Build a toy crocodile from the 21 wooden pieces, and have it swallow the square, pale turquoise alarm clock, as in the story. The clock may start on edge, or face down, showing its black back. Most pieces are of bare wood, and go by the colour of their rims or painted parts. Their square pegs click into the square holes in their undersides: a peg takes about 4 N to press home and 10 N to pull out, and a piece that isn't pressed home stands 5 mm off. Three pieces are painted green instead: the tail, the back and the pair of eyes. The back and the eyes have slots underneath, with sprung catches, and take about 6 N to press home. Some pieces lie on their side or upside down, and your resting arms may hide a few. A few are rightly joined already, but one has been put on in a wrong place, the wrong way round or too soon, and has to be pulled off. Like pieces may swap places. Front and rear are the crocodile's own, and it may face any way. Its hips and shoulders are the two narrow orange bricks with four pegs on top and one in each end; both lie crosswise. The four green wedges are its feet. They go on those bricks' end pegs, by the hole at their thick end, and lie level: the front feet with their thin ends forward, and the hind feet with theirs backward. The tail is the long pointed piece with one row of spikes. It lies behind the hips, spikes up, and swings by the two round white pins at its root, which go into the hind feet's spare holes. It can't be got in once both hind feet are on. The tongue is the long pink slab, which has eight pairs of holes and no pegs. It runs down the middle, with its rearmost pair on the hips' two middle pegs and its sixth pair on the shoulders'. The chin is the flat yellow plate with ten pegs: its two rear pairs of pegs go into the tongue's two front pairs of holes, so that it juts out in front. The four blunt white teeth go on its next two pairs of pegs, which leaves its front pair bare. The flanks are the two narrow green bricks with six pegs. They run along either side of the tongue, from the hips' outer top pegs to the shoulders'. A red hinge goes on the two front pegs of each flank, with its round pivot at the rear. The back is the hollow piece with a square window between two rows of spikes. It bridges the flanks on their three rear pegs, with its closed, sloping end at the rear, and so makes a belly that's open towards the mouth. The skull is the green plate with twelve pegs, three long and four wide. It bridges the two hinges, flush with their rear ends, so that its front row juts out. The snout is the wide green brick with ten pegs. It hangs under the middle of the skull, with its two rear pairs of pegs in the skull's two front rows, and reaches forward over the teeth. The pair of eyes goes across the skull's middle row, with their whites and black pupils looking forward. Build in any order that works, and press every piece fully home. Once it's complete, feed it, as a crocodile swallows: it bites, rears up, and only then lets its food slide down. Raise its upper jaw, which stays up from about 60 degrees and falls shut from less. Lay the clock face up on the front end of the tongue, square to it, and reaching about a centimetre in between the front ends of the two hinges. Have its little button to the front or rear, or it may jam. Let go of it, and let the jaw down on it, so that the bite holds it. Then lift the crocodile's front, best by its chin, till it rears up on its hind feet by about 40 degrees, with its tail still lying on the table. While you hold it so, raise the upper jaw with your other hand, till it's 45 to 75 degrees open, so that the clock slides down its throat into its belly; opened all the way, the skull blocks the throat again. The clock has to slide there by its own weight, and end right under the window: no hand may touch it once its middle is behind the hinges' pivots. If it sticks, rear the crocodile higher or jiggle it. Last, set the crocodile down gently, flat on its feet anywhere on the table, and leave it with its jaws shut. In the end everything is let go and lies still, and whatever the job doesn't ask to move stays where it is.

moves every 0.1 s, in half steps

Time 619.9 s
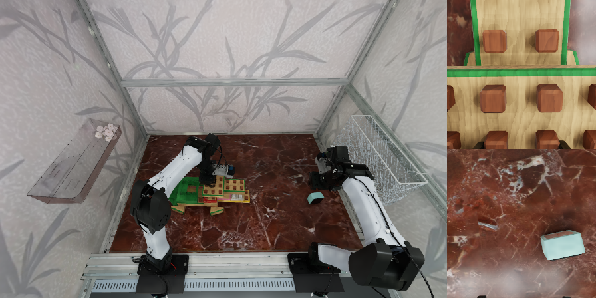C550 R597673350503593537600500492050 L485682355517599499495499400045

L497506495
L497504495
L497498497
L498494500
L498492501
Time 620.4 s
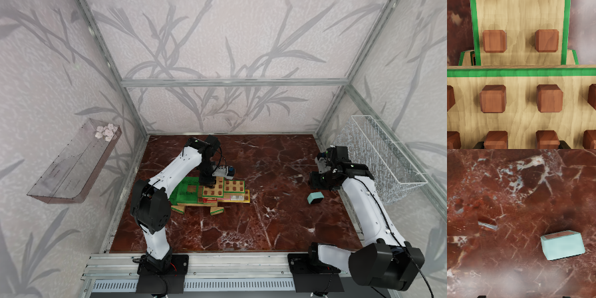C550 R597673350503593537600500492050 L485684354516599498496499400045

L498492500
L498496500
hold
hold
hold
hold
L500502502
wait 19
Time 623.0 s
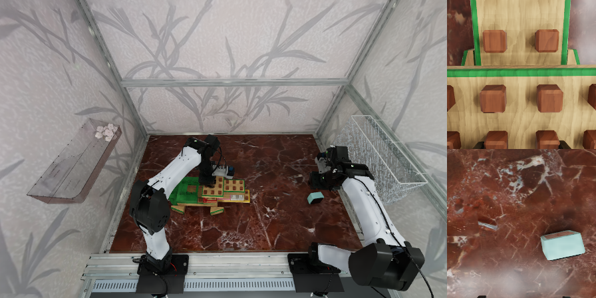C550 R597673350503593537600500492050 L485683354516599499496500400045

hold
hold
L502500500
hold
L502500500
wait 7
L500504500500502498490
L502506500
L502510500
